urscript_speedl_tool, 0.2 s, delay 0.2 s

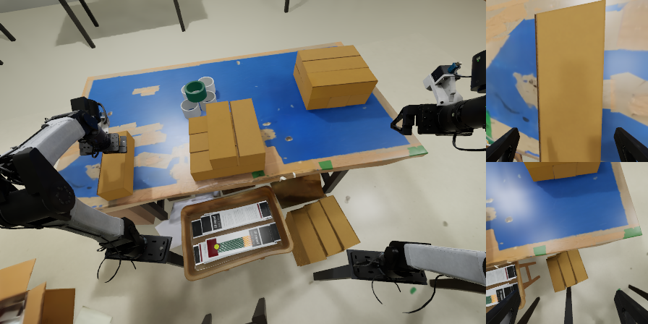R 421 409 352, 0 84 55, 100 2 -4, 94. L -537 597 437, -35 90 26, 92 29 25, 94. Camera 720, -4 85 53, 100 5 0

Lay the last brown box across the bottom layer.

speedl(in_tool([-0.004, 0.037, -0.017, -0.05, -0.01, 0.03]), a=5) # right
rq_move(0) # right
speedl(in_tool([0.000, 0.000, 0.000, 0.00, 0.00, 0.00]), a=5) # left
rq_move(0) # left
